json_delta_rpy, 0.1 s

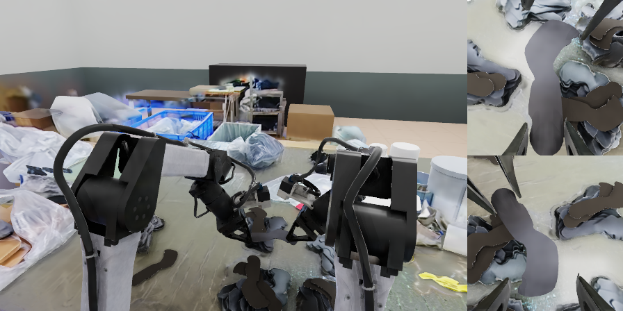R 425 -100 129, 16 61 -77, 97 -26 -1, 64. L 398 19 114, 18 -54 -82, -95 -32 1, 35. Camera -170 -83 560, 90 22 -37, 23 -97 0

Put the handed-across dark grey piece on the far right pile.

{"right": {"position": {"x": 0.0, "y": 2.6, "z": -2.2}, "rotation": {"roll": -0.2, "pitch": -0.2, "yaw": -0.3}, "grip": 0.72}, "left": {"grip": 0.25}}
